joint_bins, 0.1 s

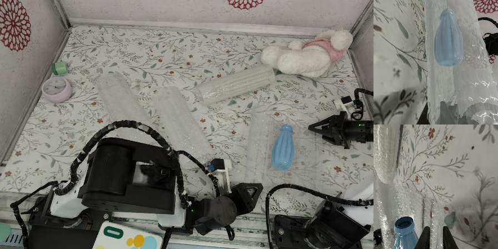R joints -35 116 59 -49 -52 -25, 298 -351 29, 32 74 -59, -13 -59 -80, 16. L joints -89 128 44 67 -34 -86, 100 -164 35, 56 -78 -26, -5 -35 94, 12. Camera -121 3 692, 52 4 -85, 8 -100 0

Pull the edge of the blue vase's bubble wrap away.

128 128 127 130 127 128 125 128 128 128 128 128 127 97
